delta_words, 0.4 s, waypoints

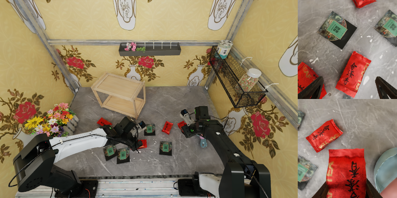R 221 703 344, -19 91 38, 90 0 44, 50. L -77 724 298, 43 87 26, 58 -4 -81, 90. Camera 799, 0 77 64, 100 1 0

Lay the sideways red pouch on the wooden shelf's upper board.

R left 1 tipaway 0 close 4 L right 7 down 15 near 13 tipaway 5 cw 23 tipright 8 open 1
